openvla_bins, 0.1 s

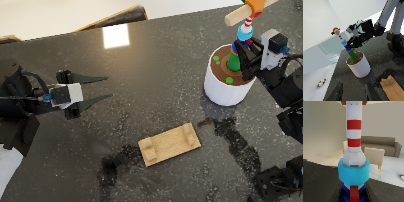R 236 -154 669, -51 -81 28, 86 -50 12, 30. L -98 -29 558, 97 -21 11, 20 98 5, 35. Camera 844, -8 -38 -92

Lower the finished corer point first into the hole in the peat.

128 129 130 128 129 127 74 128 128 128 128 128 128 98
